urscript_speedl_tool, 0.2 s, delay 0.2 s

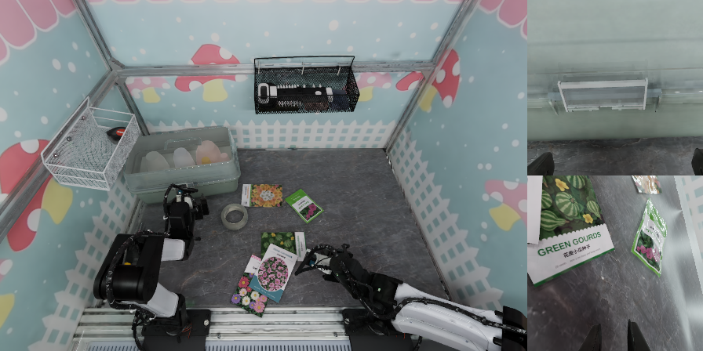R 206 806 316, -26 58 77, 34 -69 64, 18. L -279 778 510, -16 31 93, 99 2 17, 96. Camera 881, 0 78 63, 100 0 0

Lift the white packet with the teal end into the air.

speedl(in_tool([0.144, -0.116, -0.040, 0.11, 0.34, -0.94]), a=5) # right
rq_move(208) # right
speedl(in_tool([0.000, 0.000, 0.000, 0.00, 0.00, 0.00]), a=5) # left
rq_move(0) # left
